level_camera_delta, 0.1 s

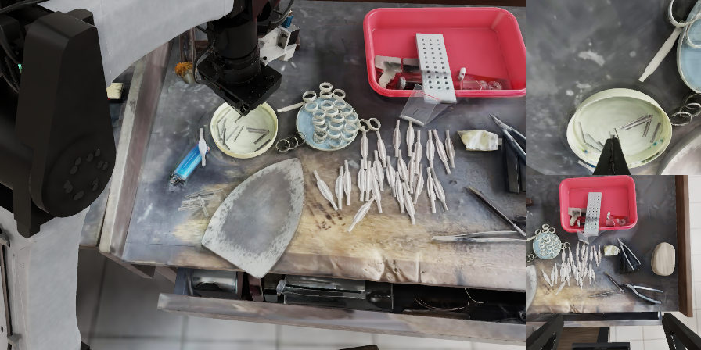R 312 253 194, 4 89 46, 100 0 -9, 95. L -47 511 347, 0 100 0, 75 0 -66, 2. Camera 551, -3 91 42, 100 4 0

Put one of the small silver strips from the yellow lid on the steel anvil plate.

L505481498503501499498
